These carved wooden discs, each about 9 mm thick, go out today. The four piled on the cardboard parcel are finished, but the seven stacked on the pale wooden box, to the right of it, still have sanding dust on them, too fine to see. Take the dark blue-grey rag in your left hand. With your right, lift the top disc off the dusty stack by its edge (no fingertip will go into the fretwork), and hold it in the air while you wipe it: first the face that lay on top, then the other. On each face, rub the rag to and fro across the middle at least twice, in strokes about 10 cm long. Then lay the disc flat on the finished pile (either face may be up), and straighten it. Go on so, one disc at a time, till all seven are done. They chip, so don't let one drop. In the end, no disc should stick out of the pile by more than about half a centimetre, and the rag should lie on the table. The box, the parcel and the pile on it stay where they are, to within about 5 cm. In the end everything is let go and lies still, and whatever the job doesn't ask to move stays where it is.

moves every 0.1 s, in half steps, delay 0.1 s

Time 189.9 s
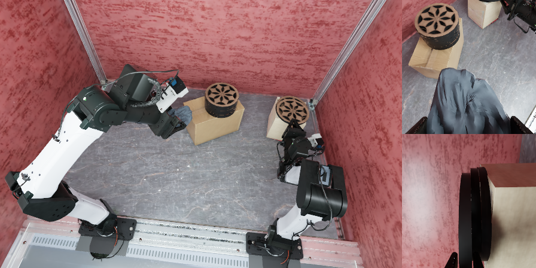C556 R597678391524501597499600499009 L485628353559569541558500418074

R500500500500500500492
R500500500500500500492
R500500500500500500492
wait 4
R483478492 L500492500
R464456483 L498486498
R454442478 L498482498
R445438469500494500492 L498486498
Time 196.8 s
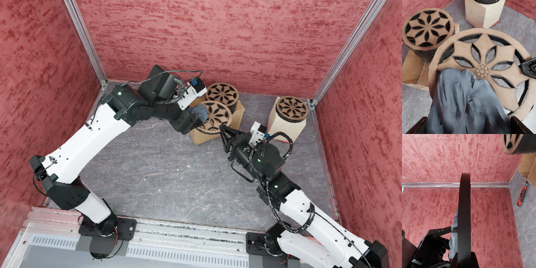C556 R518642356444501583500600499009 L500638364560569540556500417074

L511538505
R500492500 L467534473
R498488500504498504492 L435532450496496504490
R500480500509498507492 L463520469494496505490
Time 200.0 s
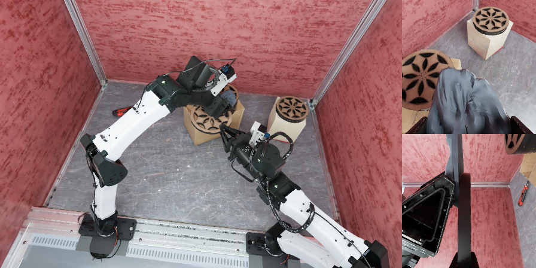C556 R518642356443500582499600500009 L523639381564563544557500418074

L424546437487498515490
R504492502506504501492 L409532426489500513490
R509488507508508501492 L407530427491500513490
R509490507506508501492 L411534430491502513490
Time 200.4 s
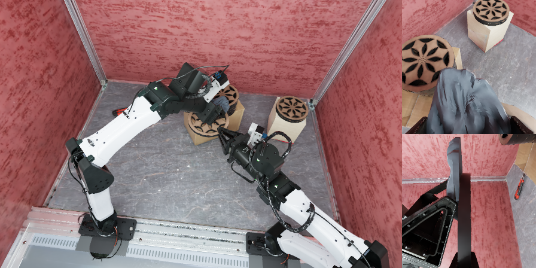C556 R516643354440502580500600498009 L513640373563564544558500418074

R511494507504508500492 L411538434491502513490
R509496507502508500492 L410538436489502515490
R507498505 L409538434489502515490
R504500504 L413502436489502515490
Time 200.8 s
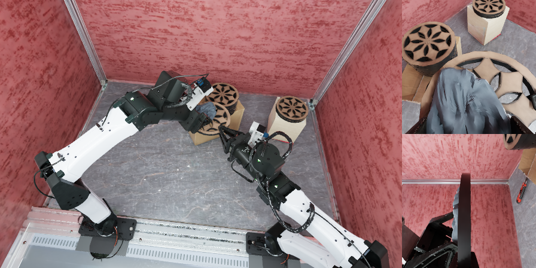C556 R517642355443499582500600501009 L501638365564563545558500418074

R502504502 L415468436488502517490
R498508500 L411442434487502515490
R496520498492496497492 L405428427489502513490
R492536499487494493492 L428464441489504513490
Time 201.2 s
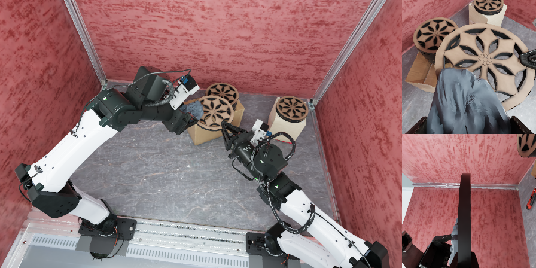C556 R519637356445492583496600507009 L490627358562564545559500419074

R490546501485494491492 L451496452489504513490
R490544499485494489492 L471520467489504513490
R490544499485496489492 L482522478491504511490
R492540501487496491492 L486514483495504507490
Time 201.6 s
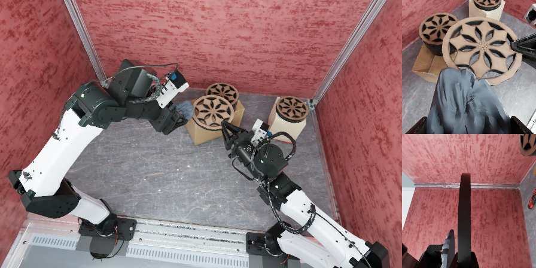C556 R518638355444494583496600504009 L485625354560568543558499419074

R494532501491498493492 L491508485496504504490
R498522502493498495492 L491504489
R498514500 L493502491
R500508500 L495500494
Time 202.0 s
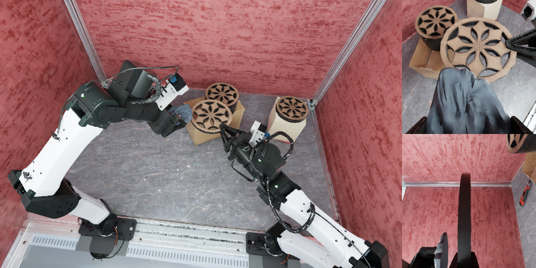C556 R518642355443499582499600500009 L485626353559570540557499418074

R500504500 L496498496
hold
hold
L502506502
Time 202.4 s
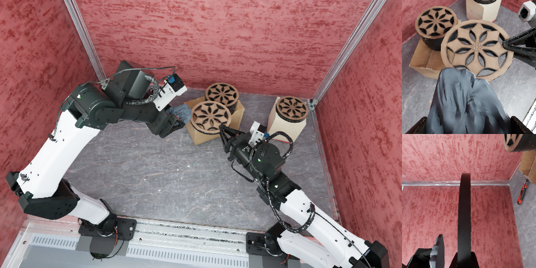C556 R517642355443500582500600500009 L484625352560569541557499418074

L502506502
L502504502
hold
hold
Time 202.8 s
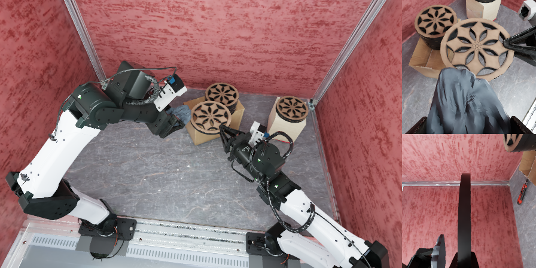C556 R517642355443500582500600500009 L484626352559569540557499418074

hold
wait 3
R500498500527502463492
R500498500553502427492
R500498500574502396492
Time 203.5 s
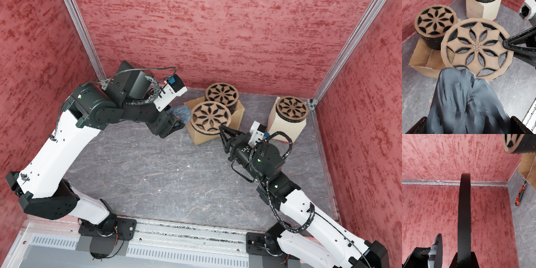C556 R517643355443501582512599507009 L484626352559569540557499418074

R502494502585504379492
R502490502590502373492
R502490502594502368492
R502490502596502366492
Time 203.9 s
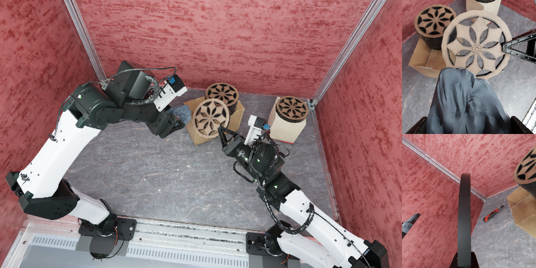C556 R518644355443501582562566542009 L484626352559569540557499418074

R500490500596502366492
R500490500596502366492
R500490500596502366492
R500490500596502366492
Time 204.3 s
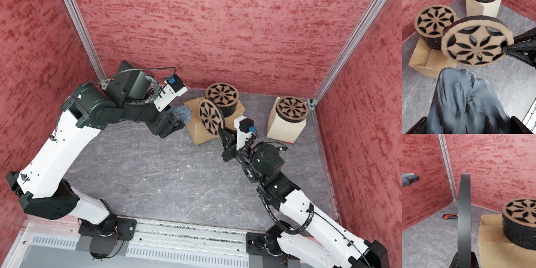C556 R518644356443501582582494557009 L484626352559569540557499418074

R500490500596502366492
R500488500596502366492
R500490500596502366492
R500490500596502366492
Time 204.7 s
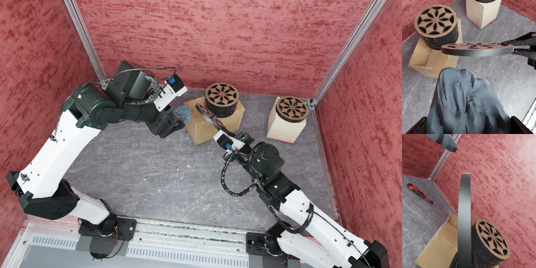C556 R518644356443501582553424538009 L484626352560569540557499418074

R500490500594502366492
R500490500569502405492 L522516516
R500490500543502442492 L543532530
R502490502524502474492 L556544541
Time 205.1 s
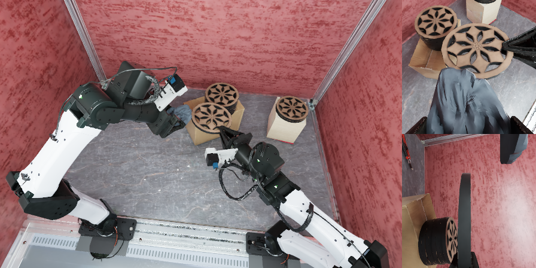C556 R518643356443501582506400505009 L485628354559570540557499418074

R502490502513502489492 L567546548
R502490502508502495492 L571538547
R502490502 L569530546504498496490
R502490502 L569532546503498494490
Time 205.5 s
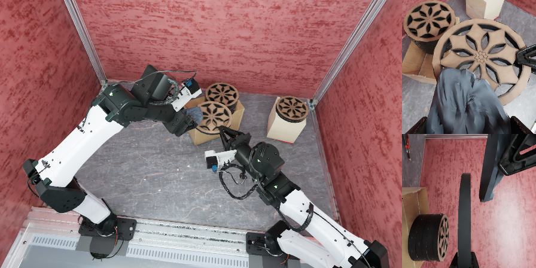C556 R518643356443500582499400500009 L496637361558571539557499418074

R502490502 L567536546504498496490
R502492502 L556530537
R502488500 L511528505
R500486498503498506492 L467528473
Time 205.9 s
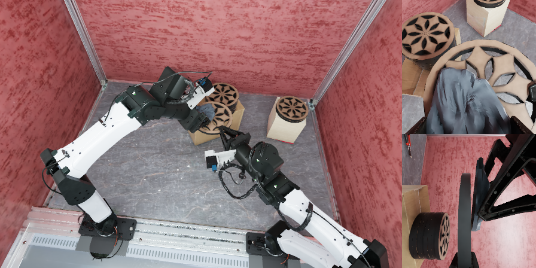C556 R518644356444502583498400501009 L504641367561568542557500418074

R498484496503498506492 L433528452
R500474496507498507492 L463514471494500505490
R502472498507500507492 L508510499495500507490
R502476498505500508492 L547514532493500507490
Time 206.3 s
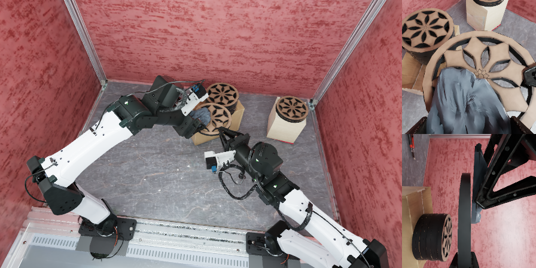C556 R518645356443502582498400501009 L500641364562566543557500418074

R502482498503500506492 L565518544493500509490
R502484498 L568520544493500509490
R500484498 L566520538493500509490
R500486496 L564522536491498509490
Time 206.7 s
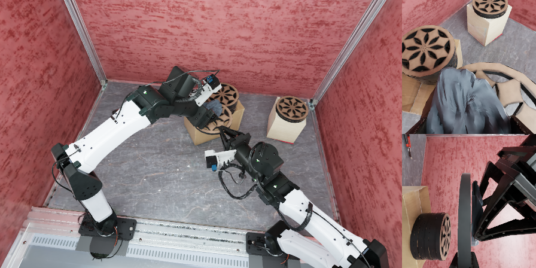C556 R518644356444501583500400501009 L513641373563565543556500417074

R500488498 L560526536491498511490
R500490498 L560528536491498511490
R498494500 L508532503491498513490
R498494500 L461534470489498513490
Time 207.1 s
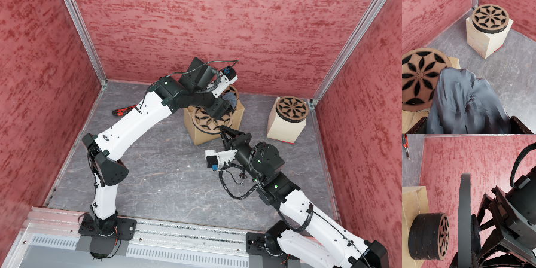C556 R519643356444501583501400501009 L524640381564564543556500417074

R498492500 L422534443489498513490
R500484502506500501492 L407522431491500513490
R504480504508504501492 L403520429491500513490
R505482506508504501492 L407526433491502513490
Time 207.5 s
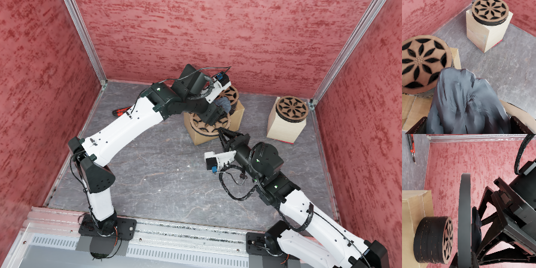C556 R517644355441502581499400502009 L514641373563564543557499418074

R507488505506504501492 L408532437491502513490
R505490506504504502492 L406536437491502513490
R504490504502504504492 L406536437489502515490
R504492504502504504492 L457534468490504517490
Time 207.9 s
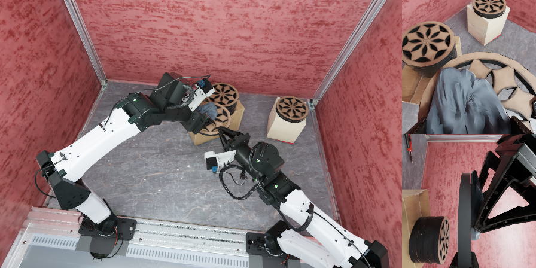C556 R517643355441501581498400500009 L502640365564562545559499419074

R504494504 L506532499490504517490
L543534526488504519490
R498506498 L558540537488504517490
R489506493496492502492 L562540538488502517490
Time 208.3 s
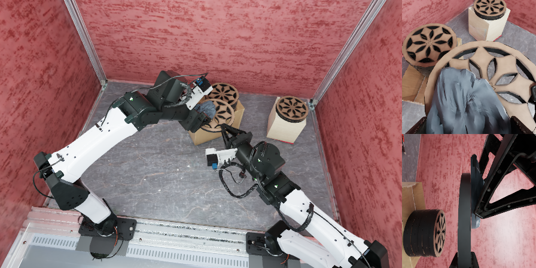C556 R520642357447499585499400498009 L507638370564562545558500419074

R487506491496492500492 L561540530488502517490
R487504491498492500492 L563540530487502515490
R489506491498492500492 L563542532487502515490
R489506493498492500492 L560544534487500515490
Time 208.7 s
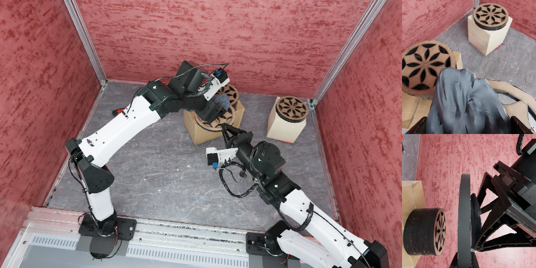C556 R520642357446499584501400499009 L519638378564563545557500418074

R491506493498494498492 L512546501487500515490
R496506496 L460548464485500515490
R498504498 L422546437485500515490
R504494502506502497492 L409532428487502513490
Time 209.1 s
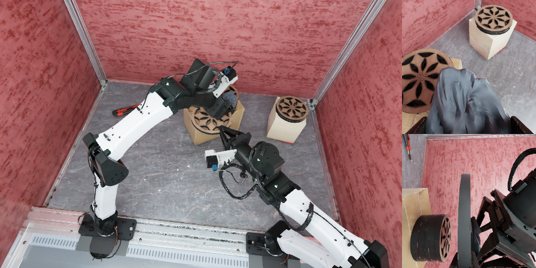C556 R516644355440502580501400503009 L520641379563564545558500419074

R515490509508510499492 L407532429487502513490
R517492512506512499492 L411534430489502513490
R517494512504512500492 L409536432487502515490
R517496510502510500492 L407536433487502515490
